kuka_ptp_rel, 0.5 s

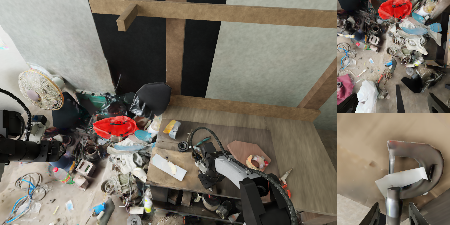R joints 13 97 54 -47 0 -14, 265 -249 19, 0 -1 -100, 46 -89 0, 40. L joints 13 77 98 -83 6 12, 277 354 310, 48 0 -88, -1 -100 0, 93. Camera -41 -60 874, 66 -1 -75, -1 -100 0

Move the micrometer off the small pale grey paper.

R: PTP_REL {A1 -0.83, A2 -2.69, A3 2.73, A4 -5.23, A5 0.16, A6 -0.62}
R: GRIP(0.0)
